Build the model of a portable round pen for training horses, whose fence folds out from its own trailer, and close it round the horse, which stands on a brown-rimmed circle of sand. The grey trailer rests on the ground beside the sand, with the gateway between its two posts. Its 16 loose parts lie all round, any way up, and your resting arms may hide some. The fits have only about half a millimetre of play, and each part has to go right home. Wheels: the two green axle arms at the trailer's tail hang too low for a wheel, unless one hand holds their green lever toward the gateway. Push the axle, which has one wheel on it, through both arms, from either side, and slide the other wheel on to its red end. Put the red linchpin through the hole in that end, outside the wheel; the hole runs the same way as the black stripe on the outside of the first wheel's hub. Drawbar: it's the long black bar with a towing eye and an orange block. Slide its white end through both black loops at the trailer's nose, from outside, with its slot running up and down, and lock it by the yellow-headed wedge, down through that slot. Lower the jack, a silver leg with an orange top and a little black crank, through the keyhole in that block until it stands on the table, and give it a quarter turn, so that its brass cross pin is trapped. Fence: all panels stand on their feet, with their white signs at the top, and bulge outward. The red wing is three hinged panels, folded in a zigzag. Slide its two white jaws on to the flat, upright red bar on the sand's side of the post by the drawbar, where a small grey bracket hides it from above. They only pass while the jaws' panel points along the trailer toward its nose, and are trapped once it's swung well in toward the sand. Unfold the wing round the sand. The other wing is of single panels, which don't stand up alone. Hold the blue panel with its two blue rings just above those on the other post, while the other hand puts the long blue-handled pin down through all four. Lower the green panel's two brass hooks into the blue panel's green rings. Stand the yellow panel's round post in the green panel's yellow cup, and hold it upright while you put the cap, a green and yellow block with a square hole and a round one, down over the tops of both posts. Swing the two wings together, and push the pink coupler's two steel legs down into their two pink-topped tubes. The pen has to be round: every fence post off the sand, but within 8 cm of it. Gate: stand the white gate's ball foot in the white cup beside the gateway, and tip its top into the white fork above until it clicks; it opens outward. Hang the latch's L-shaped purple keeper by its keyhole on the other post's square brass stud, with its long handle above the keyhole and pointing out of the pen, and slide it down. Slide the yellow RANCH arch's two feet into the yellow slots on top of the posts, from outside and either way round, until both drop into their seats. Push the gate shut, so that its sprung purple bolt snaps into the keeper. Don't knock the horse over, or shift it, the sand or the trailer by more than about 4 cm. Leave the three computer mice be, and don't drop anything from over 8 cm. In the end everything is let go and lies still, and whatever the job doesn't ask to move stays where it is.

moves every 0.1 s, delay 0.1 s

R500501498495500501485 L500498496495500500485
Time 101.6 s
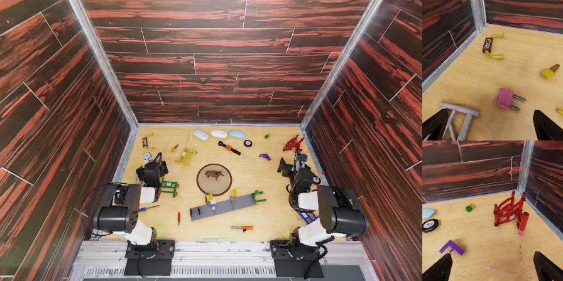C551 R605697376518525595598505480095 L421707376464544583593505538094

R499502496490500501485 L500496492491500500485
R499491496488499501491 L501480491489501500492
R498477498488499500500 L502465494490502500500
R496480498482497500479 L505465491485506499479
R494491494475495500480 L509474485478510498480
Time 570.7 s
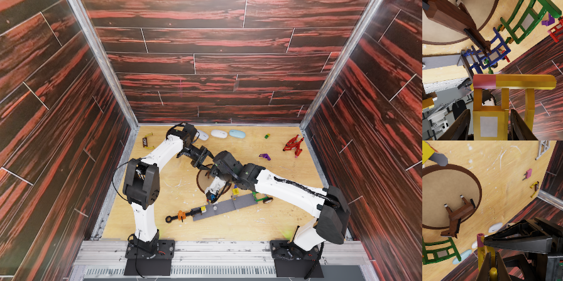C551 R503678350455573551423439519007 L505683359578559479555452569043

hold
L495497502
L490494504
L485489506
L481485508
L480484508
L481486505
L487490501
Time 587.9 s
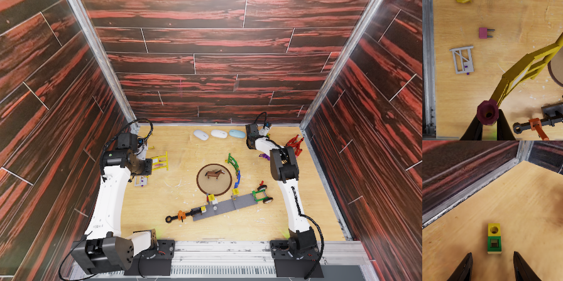C551 R589722435563551559568500427049 L431670347500592538600500500014

R509504509
R507504508
R506505508500499501500
R506506508
R505505506
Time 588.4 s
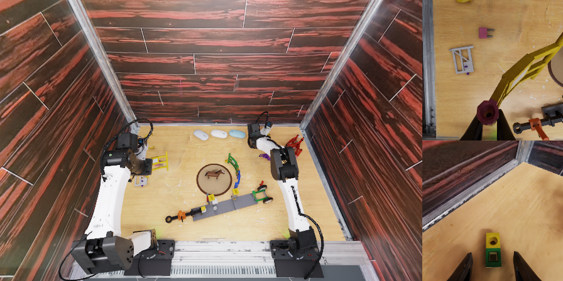C551 R591723438564550558568499426049 L431671347500592538600500500014

R504503504
R503501504
R502500504
R502500504
R502500504
R502500504
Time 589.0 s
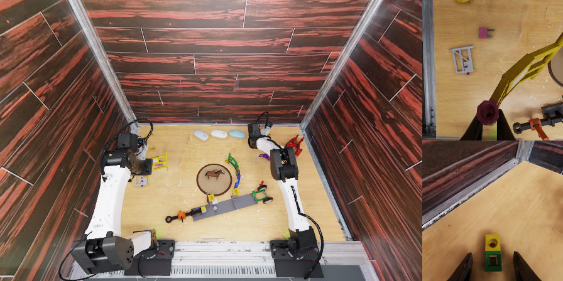C551 R592724438564551558568499426049 L431671347500592538600500500014

R502500503
R500500502
hold
hold
R499500501501500500469
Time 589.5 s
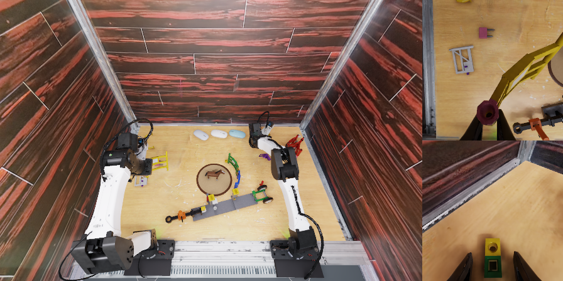C551 R593724439563551559568500427049 L431671347500592538600500500014

R500500501501500500469
R500500500500500500472
R500500500500500500488
R500500499500500500491
R500500500500500500491
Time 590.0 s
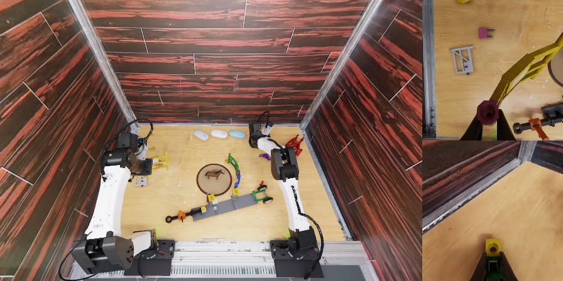C551 R593724439563551559569500427017 L431671347500592538600500500014

R500500499500500500491
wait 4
L508499518505505498490
L516498537511510497490
R500502499499500500490 L528499557516516495490
R499502498498500500490 L539499568519521493490
R493495500497496500490 L549501571521524492490
R487487501496492501490 L554501571521526491490
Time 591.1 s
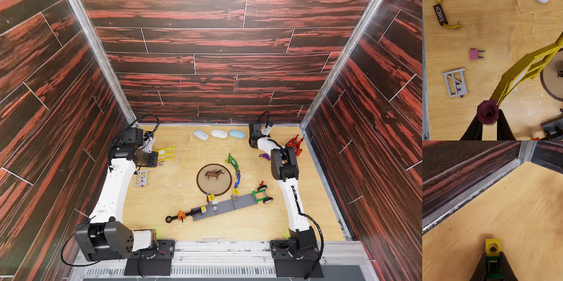C551 R593724439563551559569501427016 L437672363508587548599497488014

R470476501493481503490 L560501566522527491490
R454465500492471506490 L563502562522527491490
R434454494492460507490 L568502556523528490490
R419445491494453507490 L571502551523529490490
R414439484498450507490 L575505544523530490490
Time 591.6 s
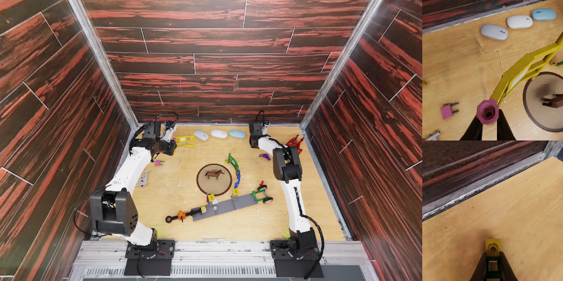C551 R582721436544561566585496448016 L458677386532574559591494458014

R416436480501450507490 L578507537523530490490
R422439471504451506490 L580509529523530490490
R425441466506451505490 L580510522523530490490
R429444458508451505490 L569518514520526491490
R430443454510452505490 L559525508517522492490
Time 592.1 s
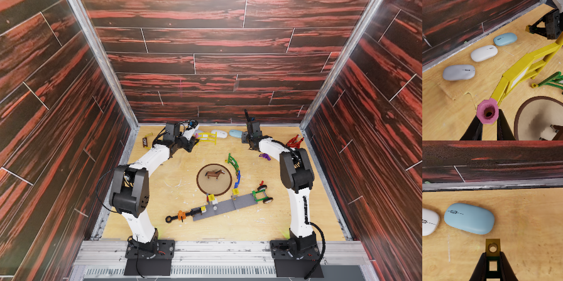C551 R554706424496567574600502504016 L485684400559556559572498430014

R434442448512453505490 L540538501512515495490
R437441444514453506490 L526546498508510496490
R444444440515455506490 L518548494505506497490
R450447438516458506490 L515546491503505498490
R463456446514467506490 L516535488501505498490
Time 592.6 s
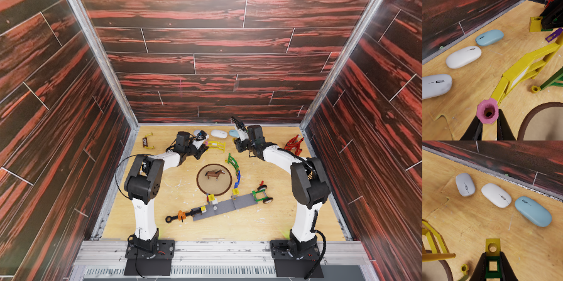C551 R534693403454561565584504555016 L495704401567550554563501422014

R472463455512475505490 L516526485500504499490
R482470474509484505490 L513514488500504499490
R489475487507490504490 L510507491501503499490
R492478494506494504490 L507505494
R494480496505496503490 L506506494
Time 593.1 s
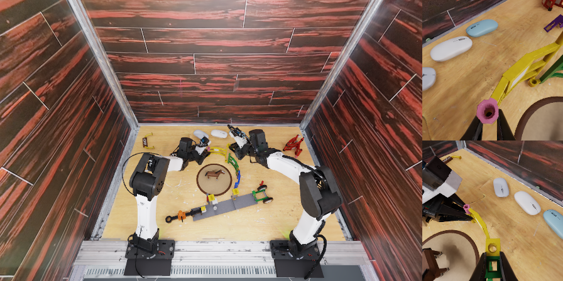C551 R527688391438555556568502573016 L498711399569550553561501421014

R495480497505497503490 L506507493
R495480497505497503490 L506508493
R495481497505498503490 L505508493
R496486498503498502490 L504505495
R498494499 L502501497
